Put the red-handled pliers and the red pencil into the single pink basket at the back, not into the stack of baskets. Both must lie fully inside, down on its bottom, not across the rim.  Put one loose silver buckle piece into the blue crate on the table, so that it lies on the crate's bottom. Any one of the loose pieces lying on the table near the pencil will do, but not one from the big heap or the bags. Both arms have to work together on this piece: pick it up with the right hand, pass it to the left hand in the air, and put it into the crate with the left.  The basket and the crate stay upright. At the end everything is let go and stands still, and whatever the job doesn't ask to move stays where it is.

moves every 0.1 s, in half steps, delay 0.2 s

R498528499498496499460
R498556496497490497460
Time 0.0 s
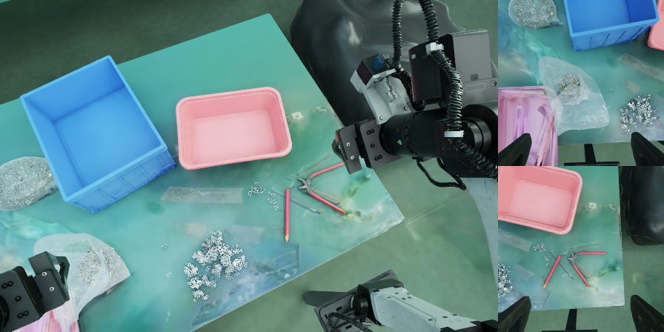C567 R549611311482588544593500537094 L422611255481588544592500540094

R495578493495480496466
R493574497503472497485
R489552504507470501493
R489552507507466501500
R488556508507464501500
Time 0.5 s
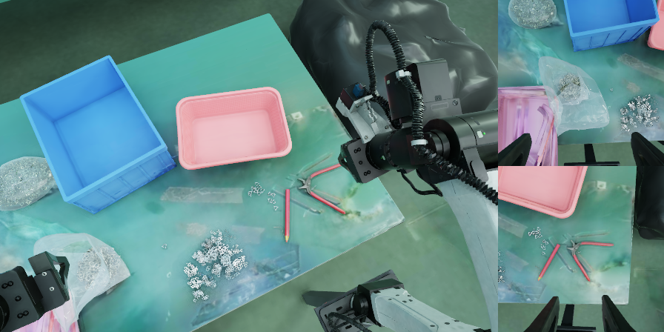C567 R549626308483592534590500544040 L422611255481588544592500540094

R489562504506464499500
R487566503503462500500
R486564504506462499500
R488562506503464500500
R489570504501462498500
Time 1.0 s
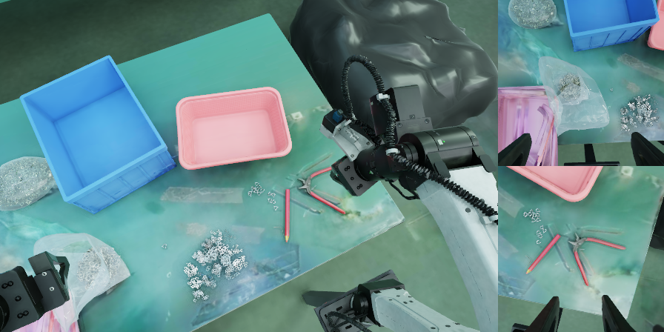C567 R549641307479594527579500561040 L422611255481588544592500540094

R488576506500462500500
R489578504497464500500
R489580504497468500500
R489576507499472502500
R489572504500476503500
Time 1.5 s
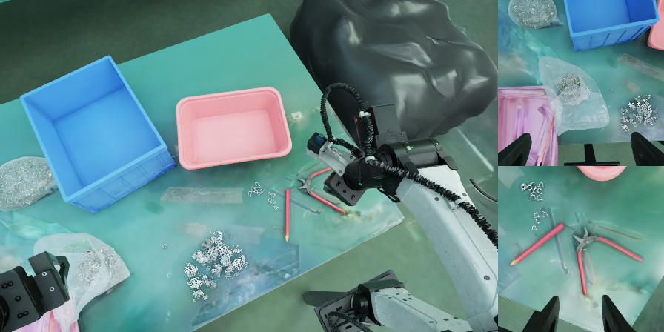C567 R548656305478596519564500576040 L422611255481588544592500540094

R489562504502482504500
R491550505503488505500
R489542507503494505500
R491536505503496505500
R492528504501496506500
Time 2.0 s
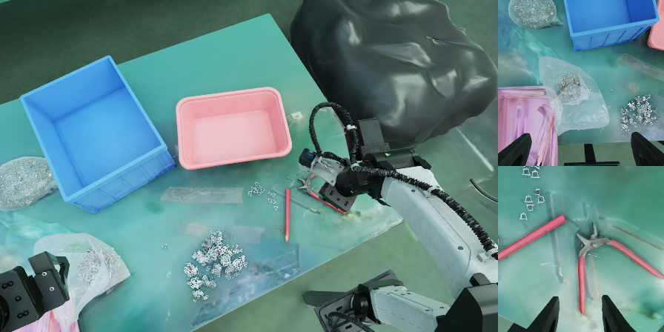C567 R547670305477596516556500583040 L422611255481588544592500540094

R492524501501496506500
R492522501501496506500
R493524497498498506500
R493524497496498505500
R493524497496498505500
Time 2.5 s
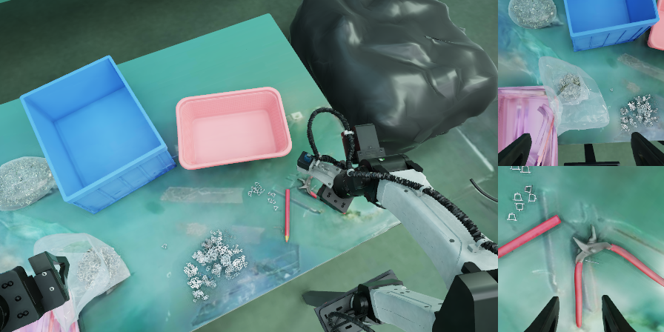C567 R547674306477596517555498583040 L422611255481588544592500540094

R492520494498498506500
R492514494496498505500
R492510494496498505500
R493506497496498505500
R492506494496498505500
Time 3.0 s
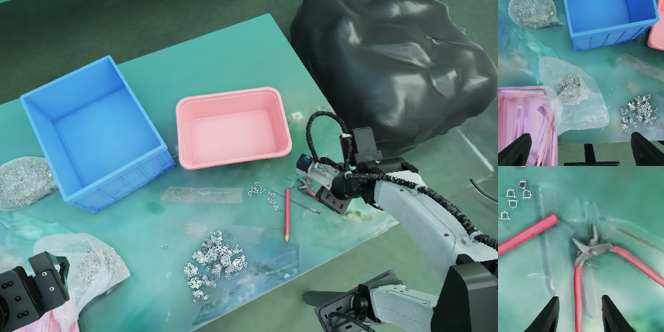C567 R547677306477596517555498583040 L422611255481588544592500540094

R492506494496498505500
R492506494496498505500
R492506494496498505500
R492506494496498505500
R492506494496498505500
R495506493496498505500
R495504493
R497502495
R498502496
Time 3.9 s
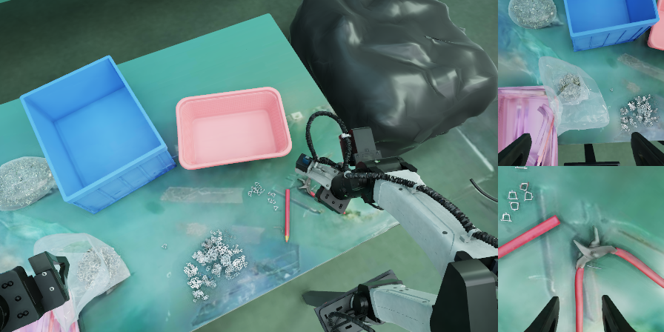C567 R547677306476596517555499584040 L422611255481588544592500540094

R498502496
R500502497
R500502497
R500502497
R500502497
R500502497
R500502497
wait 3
R503514497
R503524497
R503524500
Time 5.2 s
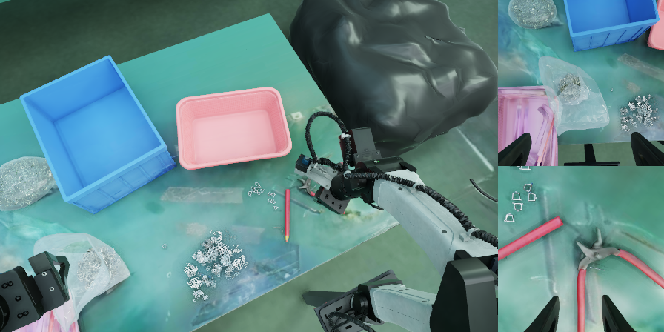C567 R546677306475595516554500584040 L422611255481588544592500540094

R503518505
R501512511
R502514510504504501500
R504514508
R502514507
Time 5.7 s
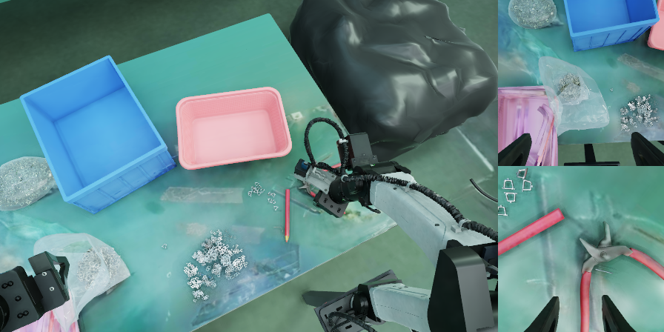C567 R546682305475596514554502584040 L422611255481588544592500540094

R502514510
R501512508
R502506507
R502500507
R502500507
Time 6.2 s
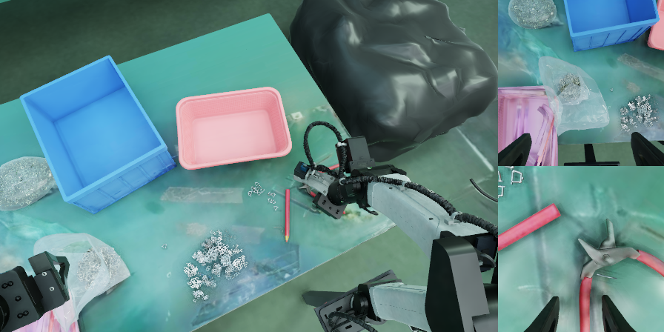C567 R546685305475596515554501584040 L422611255481588544592500540094

R503500505
R502500504
hold
hold
hold
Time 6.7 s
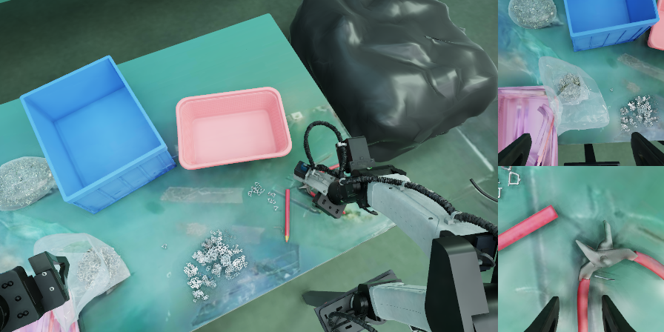C567 R546685305475596516554501584040 L422611255481588544592500540094

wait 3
R502500501500502500460
R502500501500502500460
R502500501500502500484
R500498500500500500493
R500498500500500500493
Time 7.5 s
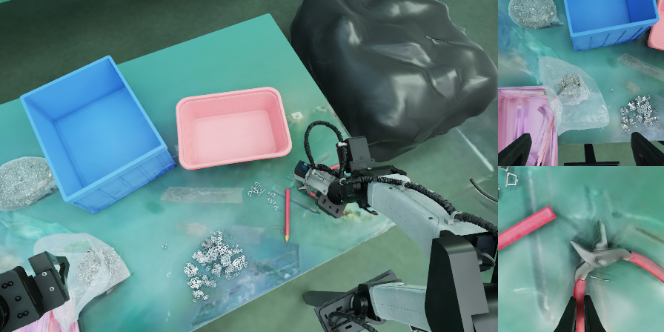C567 R547685306475595516555500584008 L422611255481588544592500540094

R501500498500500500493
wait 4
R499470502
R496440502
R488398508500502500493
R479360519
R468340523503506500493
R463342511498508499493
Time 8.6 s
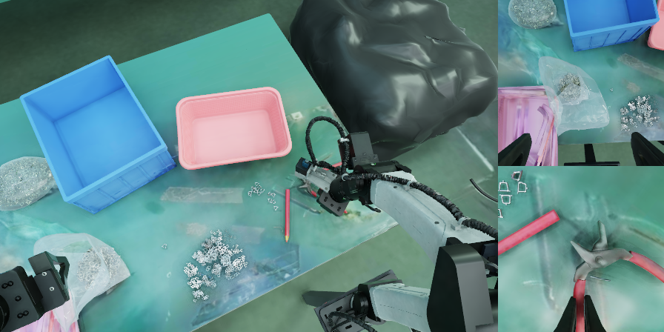C567 R546679307474595516555501583008 L422611255481588544592500540094

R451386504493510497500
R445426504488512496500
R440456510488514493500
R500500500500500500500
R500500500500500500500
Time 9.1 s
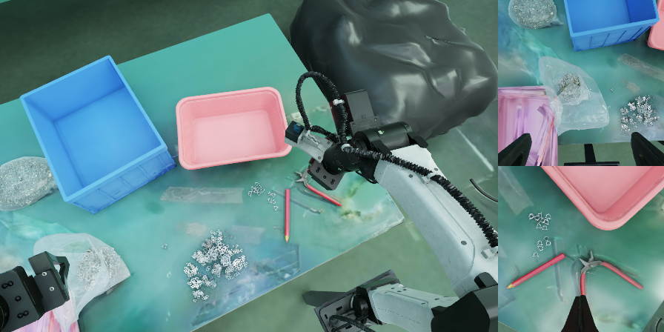C567 R535655315472593521557499582000 L422611255481588544592500540094

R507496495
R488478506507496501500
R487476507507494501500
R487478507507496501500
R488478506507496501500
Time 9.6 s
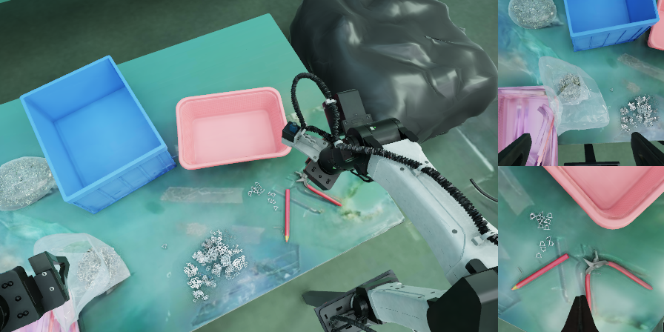C567 R536657314473595518559502580000 L422611255481588544592500540094

R494492508507494501500
R511530506504494498500
R532576502503492497500
R549616488499490494500
R553620486502488494500
R535584495508486496500
R511534514513488500500
R499502527516490503500
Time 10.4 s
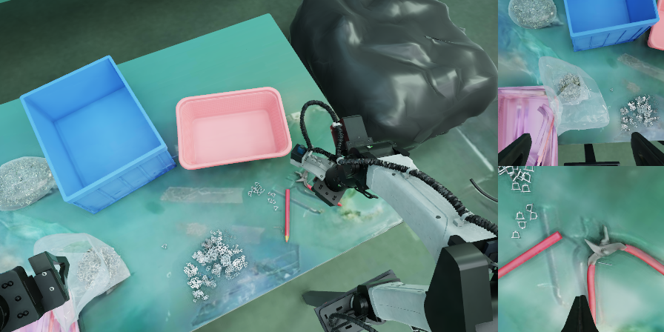C567 R544676308476596511559506581000 L422611255481588544592500540094

R493492525513492503500
R496494515507494501500
R495496509504494501500
R497496507503494500500
R498496506503494500500
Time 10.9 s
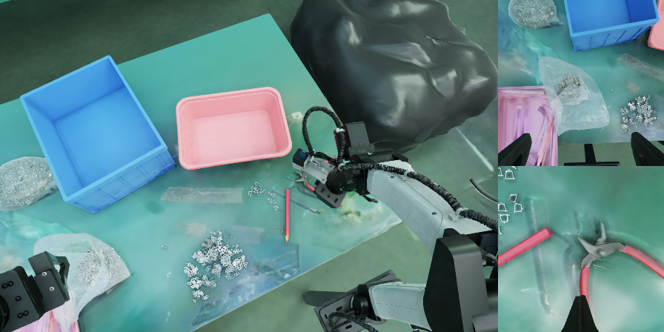C567 R545679310475596515556502583000 L422611255481588544592500540094

R496496505
R496496505
R498496506
R496496505
R498496506
R498496506
R496496505
R496496505
R498496506
R498496506
R496496505
R496496505
R498496506
R498496506
R496496505
R496496505
R498496506
R496496505
R496496505
R498506506503498500540
R498516506503498500540
R499518504503498500524
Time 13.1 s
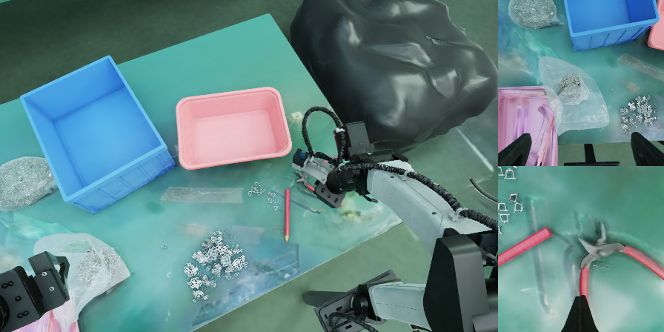C567 R545679310475596515556501583016 L422611255481588544592500540094

R499518504
R499514507
R500516510
R499514507
R499514507
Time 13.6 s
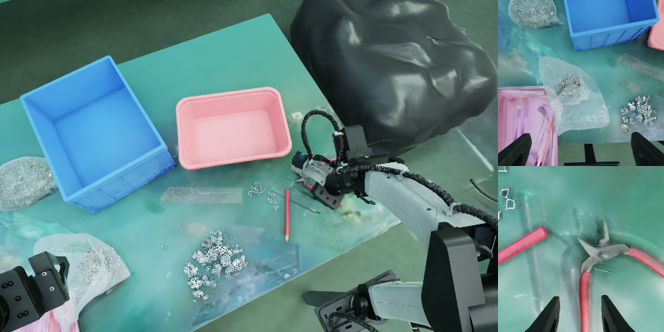C567 R545682310475596515556501583039 L422611255481588544592500540094

R499512507
R501510506
R501506506
R501502506
R499500504
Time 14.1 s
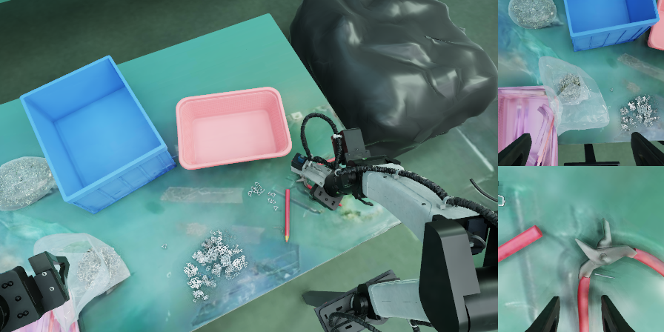C567 R545685310475596516556501583039 L422611255481588544592500540094

hold
hold
R500500503500498500460
R499500502500498500460
R499500502500498500484
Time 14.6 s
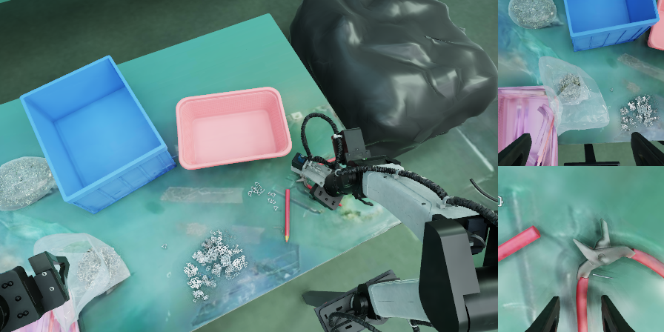C567 R545685310475596516556501583016 L422611255481588544592500540094

R499500502500498500493
R499500502500498500493
R499500502500498500493
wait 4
R511472496
R522446489
R530404486
R530364486
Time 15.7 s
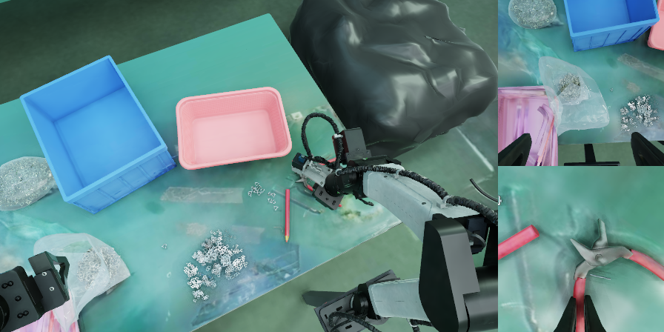C567 R546685310475596516556501583008 L422611255481588544592500540094

R515336491
R504334485
R476374485494502501493
R452412489489506501493
R440438495489510501493
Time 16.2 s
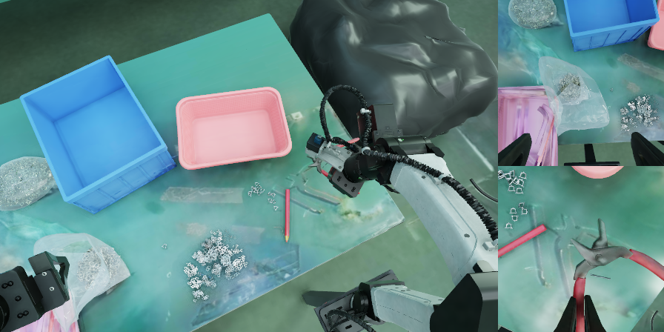C567 R550661313475595521556496583008 L422611255481588544592500540094

R430460510490512500493
R431476524493516497493
R429484533495518496493
R451482525498518496493
R452478531501518496493
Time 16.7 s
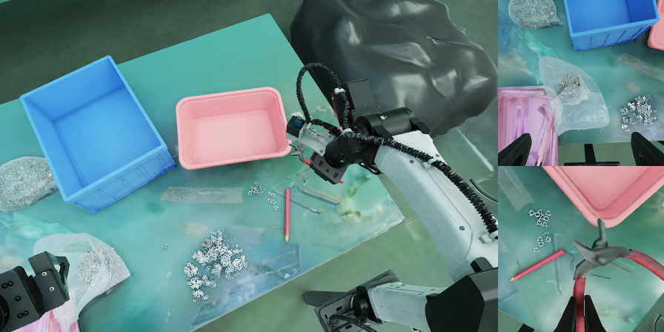C567 R536653316473595516556501583008 L422611255481588544592500540094

R446476538504520495493
R429476546504518495493
R447480534504516495493
R450480536505516497493
R446476541505518497493
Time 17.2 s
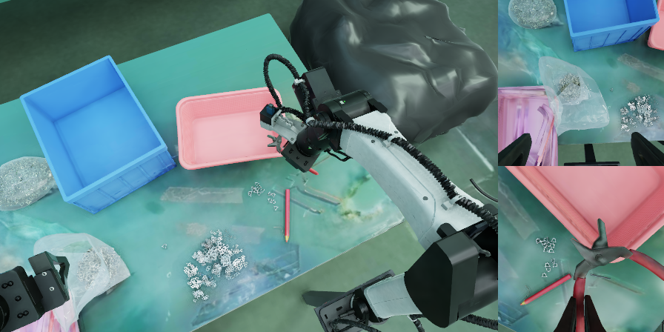C567 R523654322475596515560503580008 L422611255481588544592500540094

R430474549507516498493
R445478536505514497493
R448482530504516495493
R447480534502516494493
R432478543504516495493
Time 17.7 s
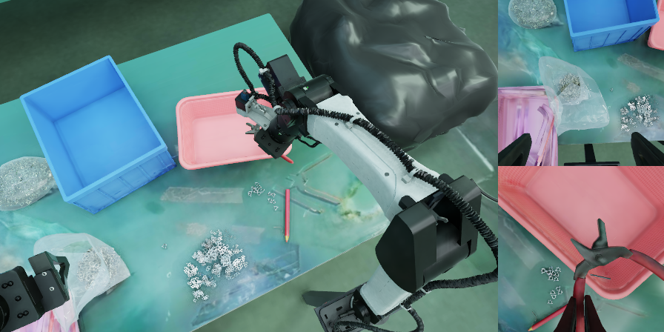C567 R511653329475595517563503577008 L422611255481588544592500540094

R448482530504514495493
R450484524502514494493
R447482527502514494493
R432478540502514494493
R450484526502512494493
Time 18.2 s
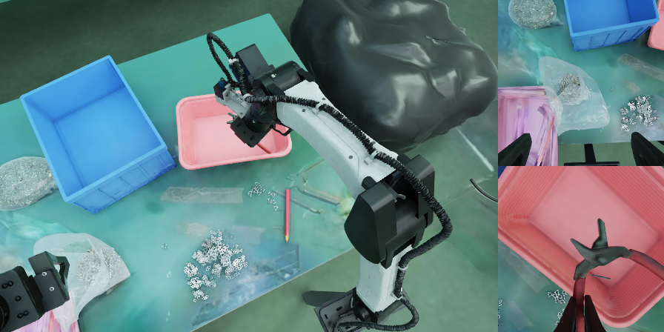C567 R499653337475595518567503574008 L422611255481588544592500540094

R454490519501512493493
R454492519501512493493
R438488532504510495493
R454494519504508495493
R468520508502508491493
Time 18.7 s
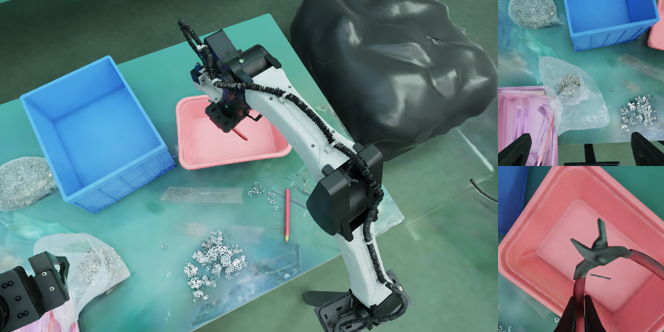C567 R485652346474594520569503572008 L422611255481588544592500540094

R479540504502510491493
R475542515508510493493
R473552524509512495493
R468560533514512496493
R478566534512512494493
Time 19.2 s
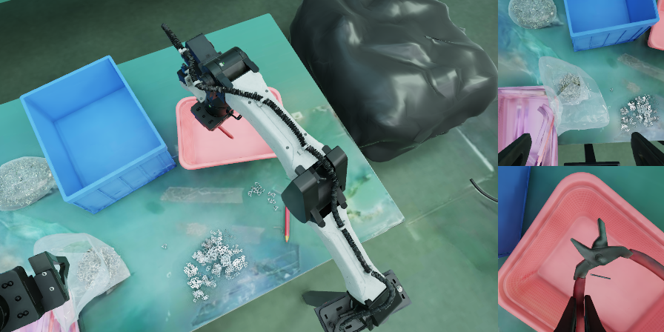C567 R477658349476595520570502572008 L422611255481588544592500540094

R487564528511512493493
R491552524512510494493
R491546521513508497493
R493538518513506500493
R490522518516506503493
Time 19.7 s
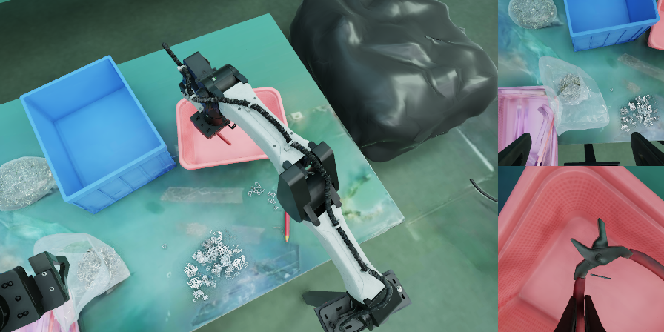C567 R476673351481596520572500570008 L422611255481588544592500540094

R488500521519506505493
R485478524521506506493
R487478523519506505493
R487484523519506505493
R487484516515504504493
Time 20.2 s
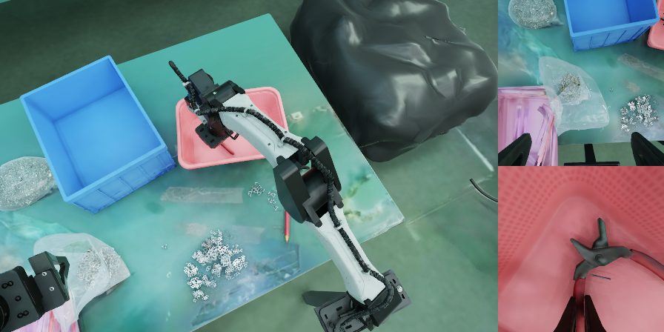C567 R477684350482597518572500570008 L422611255481588544592500540094

R487484510512502504493
R486486504506500505493
R486486499503500505493
R487486497
R487486497
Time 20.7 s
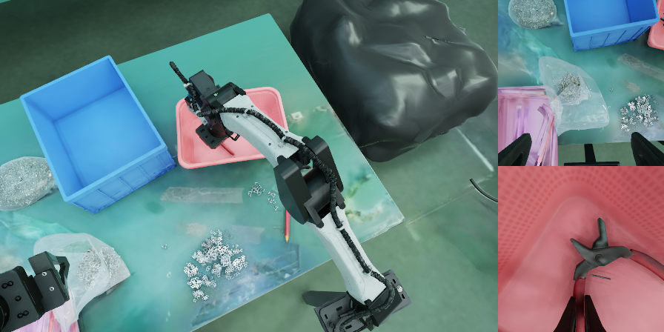C567 R477684350482596519572500570008 L422611255481588544592500540094

R487486497
R487486497
R487486497
R487486497
R487486497
R487486497
R487486497
R487486497503498503527
R487486497503498503527
R490472497503500503519
R494460495
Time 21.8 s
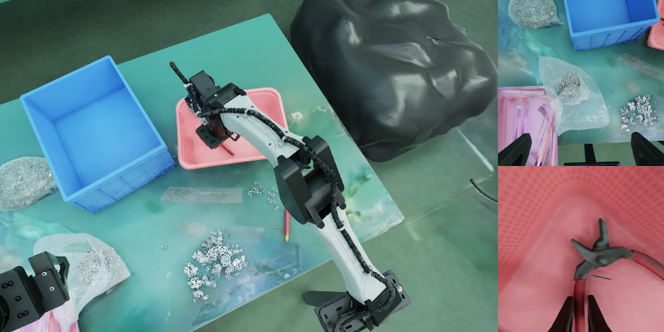C567 R477684350481596519572500570024 L422611255481588544592500540094

R501432493
R504404488
R511364480503502503500
R516326477506506502500
R514346480507506503500
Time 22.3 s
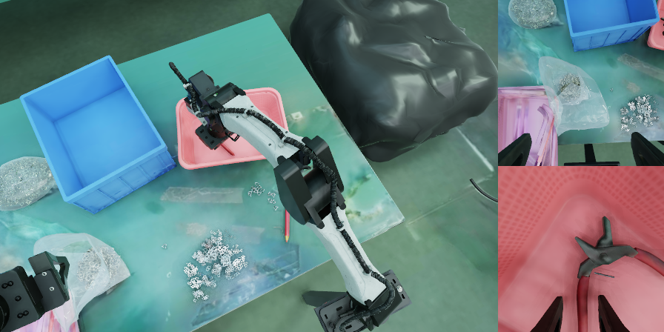C567 R477682349481597518571501570034 L422611255481588544592500540094

R530372463507518503500
R549408442503530500500
R552436442501532496500
R548446451508536499500
R551456456514538501500
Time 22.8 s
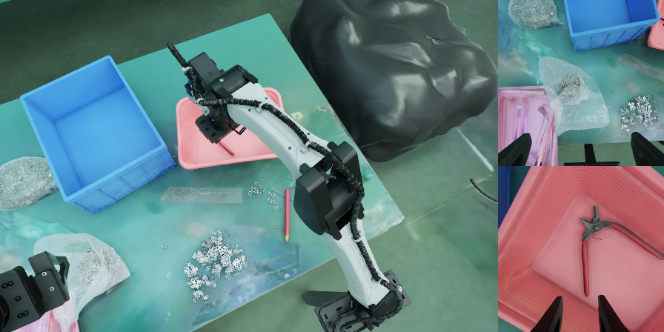C567 R482663342481596519576502565034 L422611255481588544592500540094

R557464456514540501500
R553458463520542504500
R551454469523542506500
R549460468522542505500
R552466468523542503500
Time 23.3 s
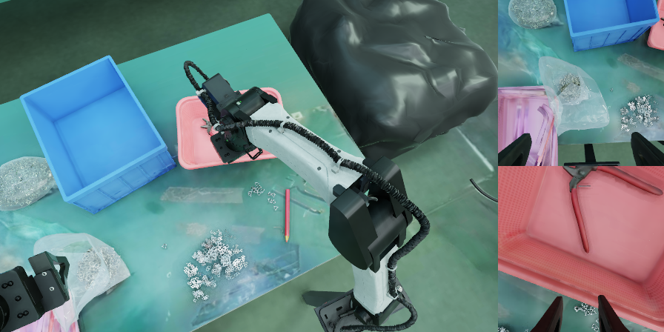C567 R493662328487597521587501549034 L422611255481588544592500540094

R553476466522544502500
R553482466520542501500
R555488467519544502500
R556492466520544504500
R555496467520542501500
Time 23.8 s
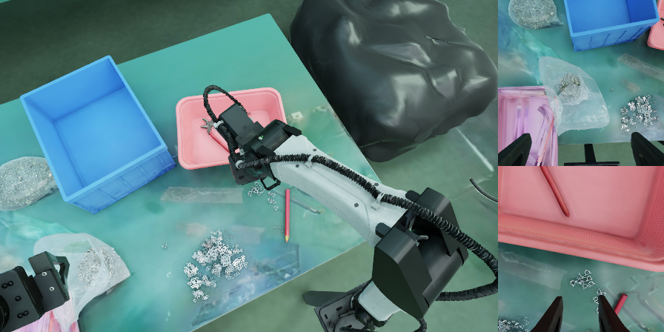C567 R504663316492596527595500530034 L422611255481588544592500540094

R555496467522544502500
R554498469522544502500
R556500469520544501500
R556504469520538501500
R554508472520532501500
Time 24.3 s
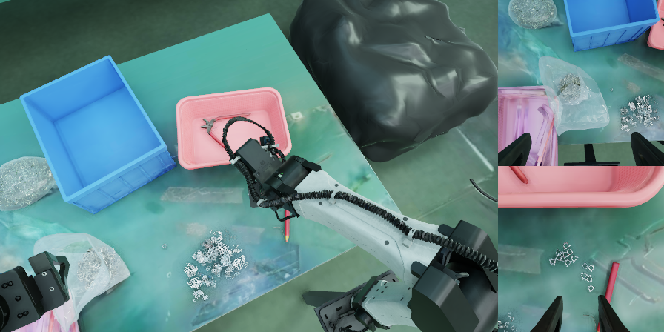C567 R516668303499595531600499507034 L422611255481588544592500540094

R551510475518526500500
R537512489517520501500
R523510500517514501500
R516510508516510500500
R512506510516508500500
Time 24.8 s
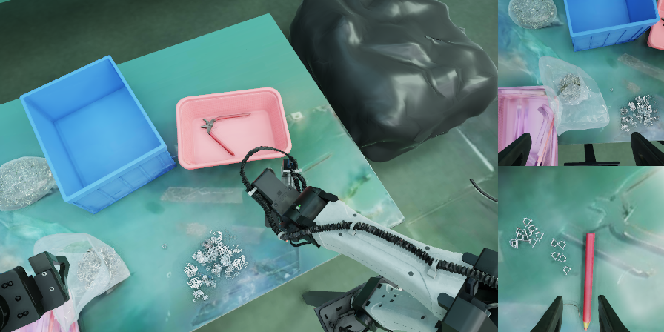C567 R524674295503594533600499495034 L422611255481588544592500540094

R510498513516508500500
R507496513514506499500
R506494515515506497500
R507496513515506497500
R511500512514506496500
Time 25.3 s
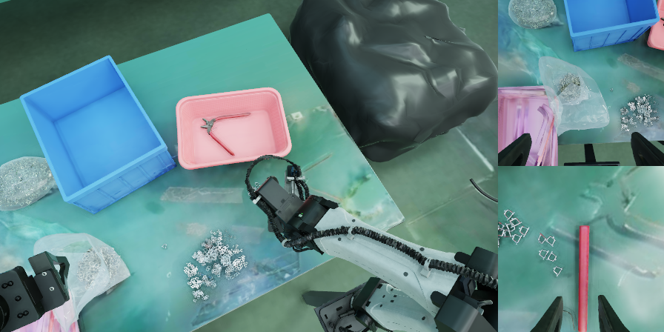C567 R525679294502594533600500494034 L422611255481588544592500540094

R513502513511506496500
R510496513511506496500
R509492515511506496500
R509490515512506494500
R510490513511506493500
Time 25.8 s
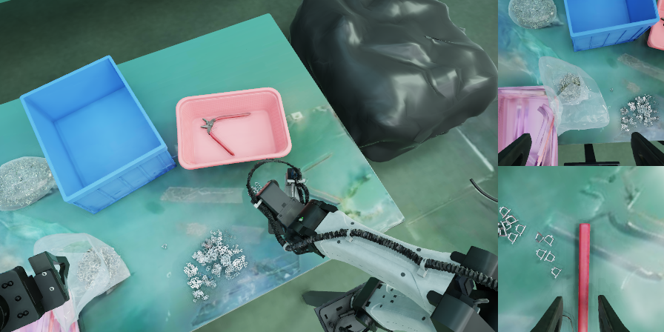C567 R525681293501594535600501494034 L422611255481588544592500540094

R513490513511506493500
R513490513511506493500
R511490512511506493500
R511490512511506493500
R513490513511506493500
R514490511509506492500
R514490511509506492500
R512490510509506492500
R512490510509506492500
R514490511509506492500
R514490511509506492500
R513490513509506492500
R513490513509506492500
R514490511509504492500
R513490513509506492500
R513490513509506492500
R514490511509506492500
R514490511509506492500
R513490513509506492500
R514490511509506492500
R514490511509506492500
R511500512509504492500
R511508512509504492500
R511510512509504492500
R511512512509504492500
R510510513509504492500
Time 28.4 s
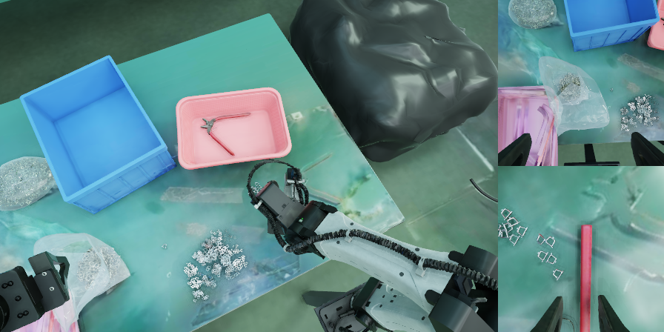C567 R525682293500594535600502493034 L422611255481588544592500540094

R508510512509504492500
R508506512509504492500
R508506512509504492500
R510508513511506493500
R511506512509506492500
